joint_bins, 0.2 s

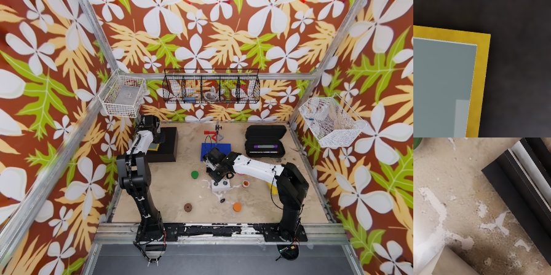R joints 51 108 81 -46 4 2, 272 15 76, 23 20 -95, 74 -67 4, 51. L joints 7 111 91 -39 1 4, 489 361 120, 50 4 -86, 4 -100 -3, 0. Camera -125 60 896, 63 1 -78, 0 -100 -1

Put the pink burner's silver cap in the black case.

110 86 76 157 129 129 139 129 129 128 127 128 129 0
